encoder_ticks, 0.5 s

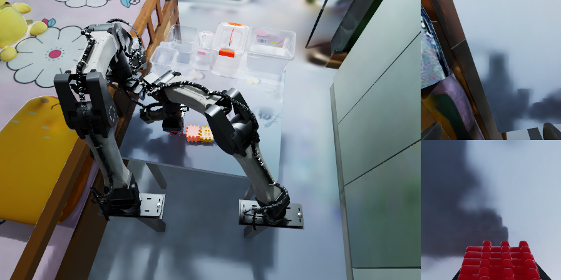R joints 51 130 109 -68 0 -40, 281 114 50, 1 2 -100, 100 2 1, 49. L joints 7 112 101 -79 0 27, 367 278 131, -1 0 -100, -34 -94 1, 93. Camera -167 -38 828, 46 3 -89, 6 -100 0
2624,3524,3286,1276,2046,1591,49,2128,3327,3192,1152,2047,2360,93

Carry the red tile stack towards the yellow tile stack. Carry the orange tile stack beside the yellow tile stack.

2631,3547,3268,1303,2048,1598,38,2128,3327,3192,1152,2047,2360,94
